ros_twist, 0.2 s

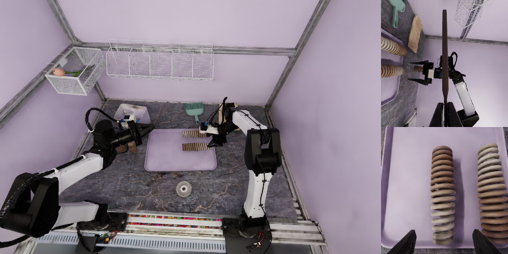R 386 -152 86, -5 57 -82, 100 6 -2, 69. L 338 122 243, 55 -83 -7, 11 -2 99, 5. Camera -107 -62 824, 62 1 -79, 4 -100 1

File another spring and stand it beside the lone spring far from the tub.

right_twist: {linear: {x: -0.009, y: 0.041, z: -0.059}, angular: {x: 0.00, y: 0.00, z: 0.00}}
right_gripper: {position: 0.069}
left_twist: {linear: {x: 0.000, y: 0.000, z: 0.000}, angular: {x: 0.00, y: 0.00, z: 0.00}}
left_gripper: {position: 0.000}
